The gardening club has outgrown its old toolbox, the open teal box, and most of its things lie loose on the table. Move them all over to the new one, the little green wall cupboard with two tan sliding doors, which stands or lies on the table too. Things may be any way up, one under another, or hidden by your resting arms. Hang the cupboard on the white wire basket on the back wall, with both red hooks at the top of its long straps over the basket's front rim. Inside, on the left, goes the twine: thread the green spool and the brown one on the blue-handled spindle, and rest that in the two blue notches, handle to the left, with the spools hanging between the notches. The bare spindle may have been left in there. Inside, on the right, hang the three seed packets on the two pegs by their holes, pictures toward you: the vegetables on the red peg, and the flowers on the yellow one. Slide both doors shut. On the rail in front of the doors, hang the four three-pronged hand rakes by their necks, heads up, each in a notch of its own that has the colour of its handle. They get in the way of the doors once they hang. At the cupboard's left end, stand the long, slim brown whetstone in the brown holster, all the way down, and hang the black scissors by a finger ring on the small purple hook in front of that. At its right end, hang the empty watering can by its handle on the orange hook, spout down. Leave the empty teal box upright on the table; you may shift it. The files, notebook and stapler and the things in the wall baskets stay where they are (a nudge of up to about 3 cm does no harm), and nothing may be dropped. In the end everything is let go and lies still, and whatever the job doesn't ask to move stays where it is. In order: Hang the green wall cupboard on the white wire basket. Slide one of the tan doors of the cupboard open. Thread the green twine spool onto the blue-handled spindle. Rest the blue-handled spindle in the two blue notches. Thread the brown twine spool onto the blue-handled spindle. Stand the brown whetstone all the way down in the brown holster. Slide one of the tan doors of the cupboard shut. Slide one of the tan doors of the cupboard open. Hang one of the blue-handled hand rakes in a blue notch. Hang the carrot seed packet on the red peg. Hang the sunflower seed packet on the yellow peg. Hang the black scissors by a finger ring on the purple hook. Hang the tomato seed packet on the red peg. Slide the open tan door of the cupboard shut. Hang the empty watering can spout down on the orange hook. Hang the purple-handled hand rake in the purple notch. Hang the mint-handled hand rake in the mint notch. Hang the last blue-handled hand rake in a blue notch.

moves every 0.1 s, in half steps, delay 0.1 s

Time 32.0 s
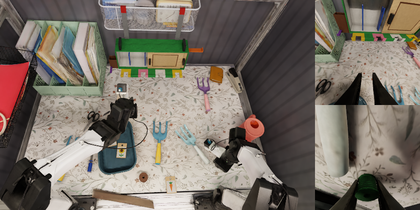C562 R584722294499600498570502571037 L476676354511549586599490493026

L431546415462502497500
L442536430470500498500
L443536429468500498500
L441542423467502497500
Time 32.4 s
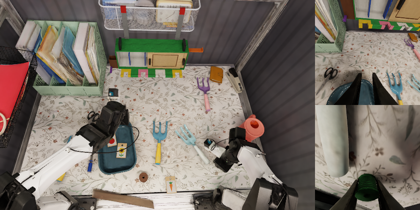C562 R584722294499600498570502571037 L469679345513560579599488493026

L430548413462502497500
L442538426470500498500
L449538425470502498500
L447546419468502500500
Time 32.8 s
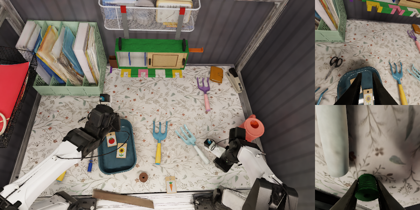C562 R584722294499600498570502571037 L461683336516570569598484493026

L435552410463502500500
L447542424470500500500
L451542421472504499500
L450546416471504501500
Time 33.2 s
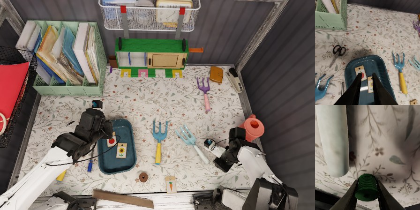C562 R584722294499600498570502571037 L455687327519578559598481494026

L440552406470504500500
L454540422475504503500
L455542421475506503500
L455546416473506502500
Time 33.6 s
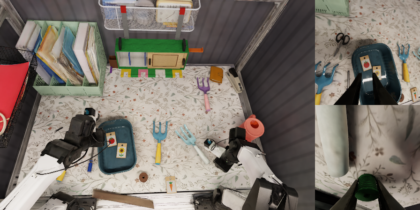C562 R584722294499600498570502571037 L448691319520583552598479496026

L444554405471506501500
L458546420476504501500
L461546417476506501500
L462548415477508499500
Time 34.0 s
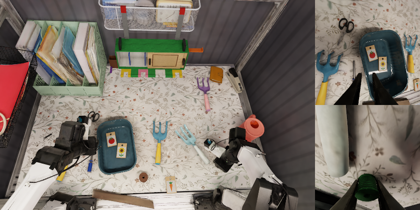C562 R584722294499600498570502571037 L441696309521588542597478497026

L454552407476506501500
L465544418478506500500
L473540424480508500500
L477538430480508500500
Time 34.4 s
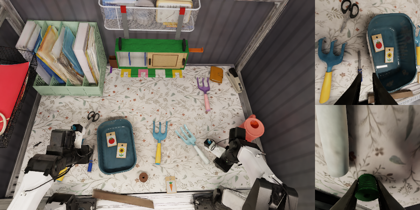C562 R584722294499600498570502571037 L435700300523591536597477498026

L478538432482506501500
L482534438483506499500
L486530444486506498500
L488528450487506499500
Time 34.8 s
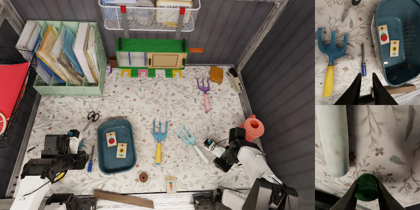C562 R584722294499600498570502571037 L431703295523592531597477497026

L492526451487504499500
L493526454487504499500
L492524456487502499500
L492526456487502499500
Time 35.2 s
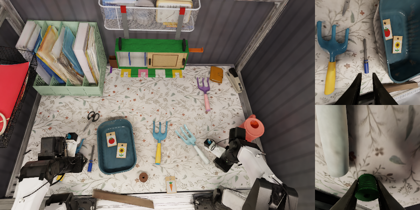C562 R584722294499600498570502571037 L429705292524593529597476497026

L497522460487502499500
L500520463490502498500
L502518468490502498500
L502518468492500499500
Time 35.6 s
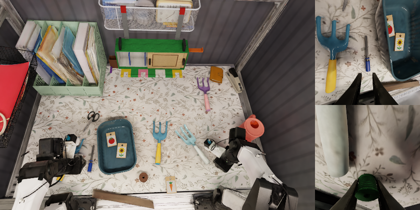C562 R584722294499600498570502571037 L428706290524593527597476496026

L503518471490500498500
L503518471490500498500
L502512475492500499500
L500508485
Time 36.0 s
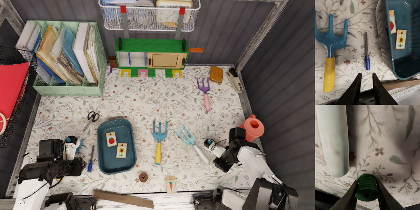C562 R584722294499600498570502571037 L429707288524594524597476496026

L501502492
hold
hold
hold
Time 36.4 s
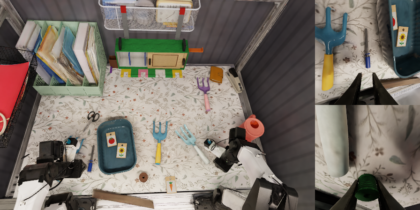C562 R584722294499600498570502571037 L429708286525594523597476497026

hold
L507522503492500499500
L513540505484498498500
L515550511481498499500
L507534514489496500500
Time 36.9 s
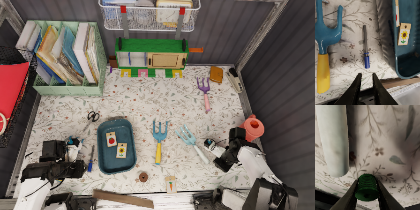C562 R584722294499600498570502571037 L430710286525595520597475497026

L502524520497494501500
L501520524499494502500
L503524519495496502500
L503522514495496502500
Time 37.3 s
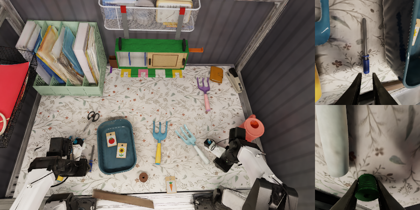C562 R584722294499600498570502571037 L432715286527596512596473499026

L501520513
L498518514499496502500
L499520513497498503500
L501522509495498502500
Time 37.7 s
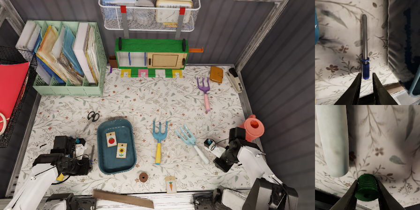C562 R584722294499600498570502571037 L433719287527596507596472502026

L501516509
L499510508
L499506508
L497504507
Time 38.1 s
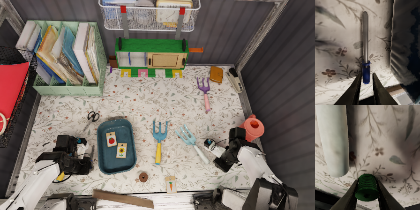C562 R584722294499600498570502571037 L433721287528596505596472502026

L498504504
L497504503
L497502501
hold
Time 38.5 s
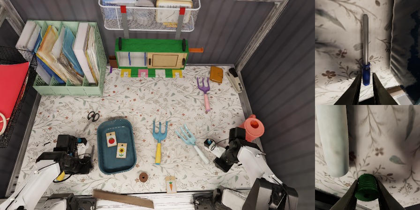C562 R584722294499600498570502571037 L433721288527596506596473502026

hold
hold
hold
hold
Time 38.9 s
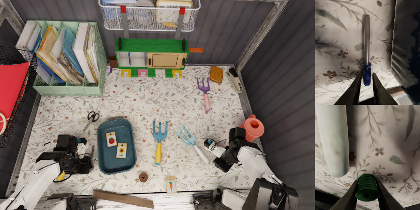C562 R584722294499600498570502571037 L433722288526596506596473503026

L500500500498500499475
L500500500498500499475
L500500500498500499484
L500500500498500499485
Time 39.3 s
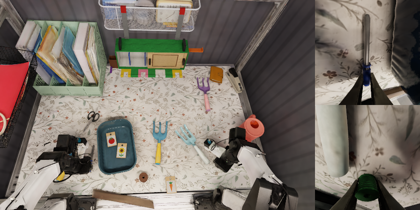C562 R584722294499600498570502571037 L433722288526596506596473503017

L500500500498500499485
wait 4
L500474500
L500448500
L498416499502512501490
L498392504507524503490
L498396499505536504490
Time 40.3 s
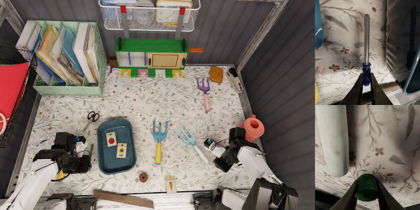C562 R584722294499600498570502571037 L433715289526596506596474501017

L500410489502542505490
L502434494500546506490
L504450506500548506490
L508468527501548507490
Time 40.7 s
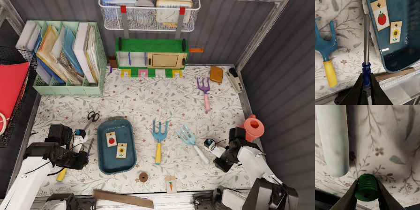C562 R584722294499600498570502571037 L433702291525597505596476483017

L508478542504548506490
L511484552507548505490
L510486560508546506490
L512486566511546505490
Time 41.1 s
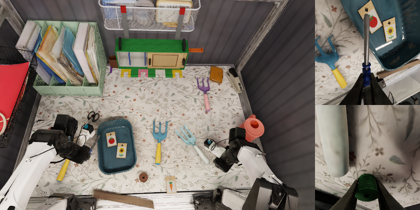C562 R584722294499600498570502571037 L434700296522597498590479462017

L512486570514546504490
L511486572516548504490
L511486572516548504490
L511486572514548504490
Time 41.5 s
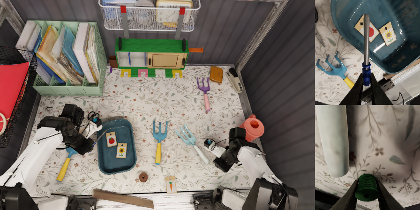C562 R584722294499600498570502571037 L436700306519598496580482443017

L511486572514548504490
L511488572512548503490
L513488568511548505490
L513488568511548505490
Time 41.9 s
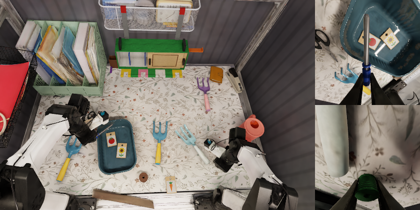C562 R584722294499600498570502571037 L438700316516599496566486426017

L512488564509550504490
L511490563509548504490
L511494563507548505490
L514504566507550505490
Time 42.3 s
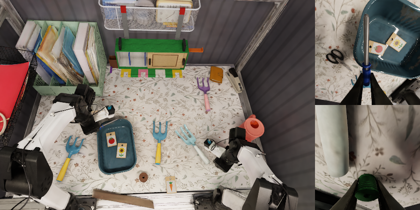C562 R584722294499600498570502571037 L440700328513599499548492413017

L516510572505550504490
L517522574505546504490
L516528576505542504490
L515528567505536504490
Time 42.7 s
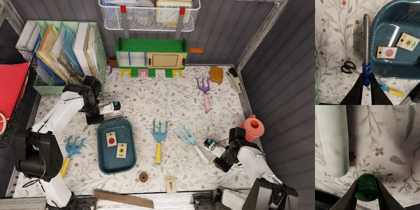C562 R584722294499600498570502571037 L442703338510599498531495405017

L514532566503534503490
L514532566506530502490
L514532564504526502490
L512528550504522502490
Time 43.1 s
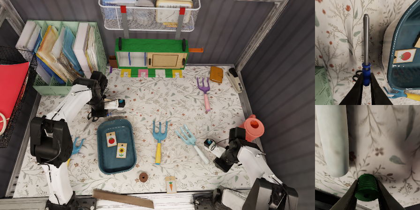C562 R584722294499600498570502571037 L445710350507600498514497401016

L510526534503518499490
L507524520503512499490
L505524515503510499490
L505524515503508499490
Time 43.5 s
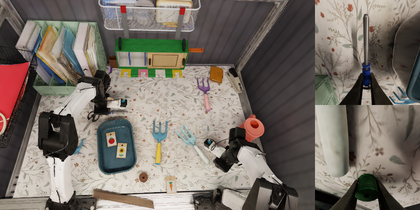C562 R584722294499600498570502571037 L445715354506600498507498400016

L504524510501506498490
L505524509
L505524504
L504524502
